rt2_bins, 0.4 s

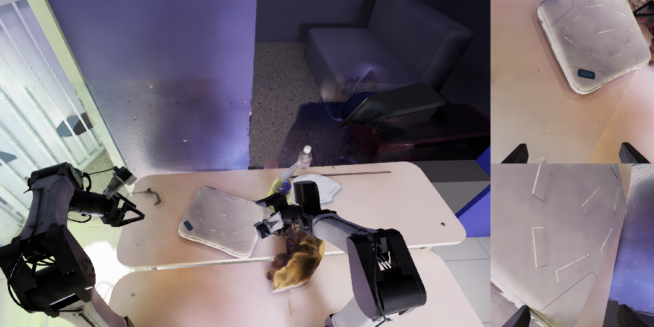R 370 -99 64, 46 68 -57, 53 31 79, 70. L 330 284 150, 22 -68 -70, -71 -61 36, 71. Camera -92 -4 800, 68 -5 -73, -5 -100 2

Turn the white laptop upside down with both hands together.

0 125 107 116 112 141 120 67 128 128 128 128 128 128 66
